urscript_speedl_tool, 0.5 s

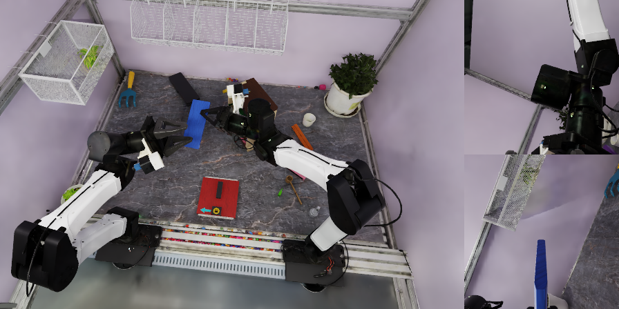R -67 600 488, -91 9 42, 25 90 35, 6. L -108 527 363, 97 -22 6, 22 92 -32, 32. Camera 888, 2 87 50, 100 -2 0

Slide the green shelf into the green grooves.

speedl(in_tool([-0.042, -0.101, -0.109, 0.06, -0.46, 0.34]), a=5) # right
rq_move(255) # right
speedl(in_tool([0.079, -0.046, 0.037, -0.19, 0.23, 0.40]), a=5) # left
rq_move(163) # left
